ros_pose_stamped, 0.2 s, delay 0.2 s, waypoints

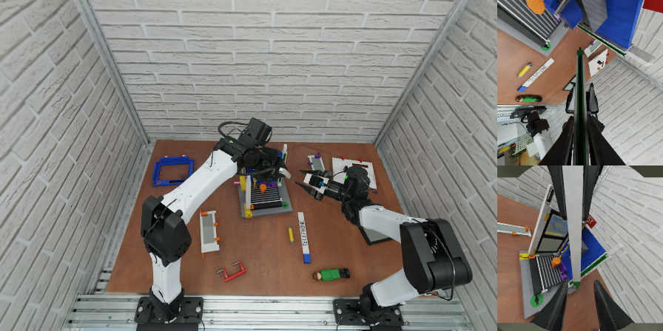R 380 -117 200, 53 83 -18, 74 -36 57, 35. L 356 -42 266, 20 -68 -70, 76 -34 55, 16. Camera -121 68 897, 62 0 -78, 1 -100 1
right_pose: {position: {x: 0.3804, y: -0.1172, z: 0.1997}, orientation: {x: -0.532, y: -0.552, z: -0.630, w: 0.123}}
right_gripper: {position: 0.0353}
left_pose: {position: {x: 0.3557, y: -0.0418, z: 0.2665}, orientation: {x: 0.816, y: 0.430, z: -0.076, w: 0.379}}
left_gripper: {position: 0.0158}

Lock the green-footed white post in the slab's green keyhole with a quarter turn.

right_pose: {position: {x: 0.3842, y: -0.1076, z: 0.1936}, orientation: {x: -0.530, y: -0.555, z: -0.628, w: 0.125}}
right_gripper: {position: 0.0360}
left_pose: {position: {x: 0.3562, y: -0.0425, z: 0.2673}, orientation: {x: 0.815, y: 0.427, z: -0.074, w: 0.385}}
left_gripper: {position: 0.0000}
